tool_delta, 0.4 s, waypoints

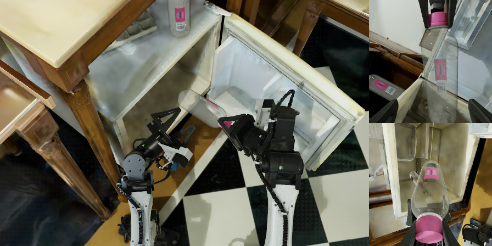R 105 900 451, -65 45 61, 41 89 -21, 29. L 0 947 486, 77 -29 57, 43 90 -13, 90. Camera 1325, 0 89 45, 100 0 0

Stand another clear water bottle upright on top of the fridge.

R502491498504502496471 L498500500500499500501
